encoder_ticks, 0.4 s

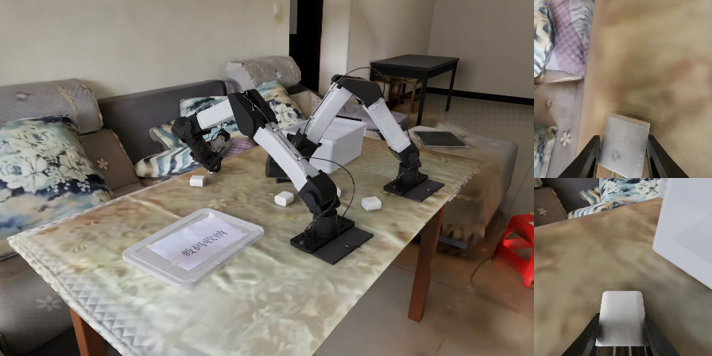R joints 56 128 73 -27 65 81, 345 8 16, 78 -46 -42, -51 -86 1, 41. L joints 3 146 120 -45 38 86, 560 151 24, 30 -60 -74, -95 -10 -30, 48. Camera -533 988 553, 64 -66 -39, -71 -70 0
2681,3507,2878,1739,2785,2974,41,2077,3707,3418,1541,2482,3027,48

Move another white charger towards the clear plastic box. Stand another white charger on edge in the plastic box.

2682,3433,2911,1656,2783,2974,30,2079,3647,3422,1479,2484,3029,37
